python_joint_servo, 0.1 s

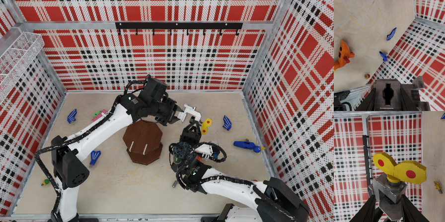R joints 51 72 33 37 73 95, 306 -179 261, 93 -37 0, 3 7 -100, 37. L joints -45 118 119 -44 17 -99, 364 -122 263, 30 -71 -64, 60 -38 70, 30. Camera -124 -61 876, 64 -1 -77, -1 -100 1
right.servo_j([0.897, 1.254, 0.580, 0.654, 1.271, 1.663])
right.gripper.move(0.037)
left.servo_j([-0.783, 2.052, 2.082, -0.769, 0.288, -1.724])
left.gripper.move(0.030)

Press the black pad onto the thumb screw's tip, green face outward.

right.servo_j([0.960, 1.221, 0.576, 0.580, 1.281, 1.693])
right.gripper.move(0.036)
left.servo_j([-0.793, 2.048, 2.075, -0.750, 0.301, -1.722])
left.gripper.move(0.000)
